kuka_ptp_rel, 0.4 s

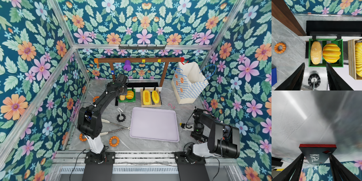R joints -18 81 35 -48 18 -77, 148 -412 15, -18 -29 -94, 87 -50 -1, 65. L joints -21 100 91 -47 -11 -21, 432 181 191, 55 3 -83, 4 -100 0, 52. Camera -127 72 901, 63 -1 -78, 0 -100 1

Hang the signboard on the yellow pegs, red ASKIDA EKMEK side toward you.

R: PTP_REL {A1 0.17, A2 -0.03, A3 -0.05, A4 0.01, A5 -0.01, A6 -0.03}
R: GRIP(52.0)
L: GRIP(53.3)
